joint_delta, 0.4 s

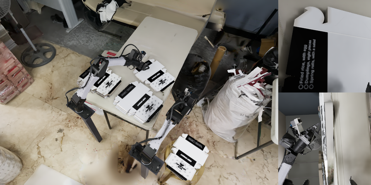R joints -4 153 94 36 -76 70, 552 -187 13, 30 95 -9, -5 -8 -100, 41. L joints -11 143 112 -12 13 -12, 627 152 29, 65 -35 -67, -20 -93 30, 92. Camera -232 -437 1178, 44 33 -83, 60 -80 -1

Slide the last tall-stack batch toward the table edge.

R500500500500500500499 L466495491516476469500
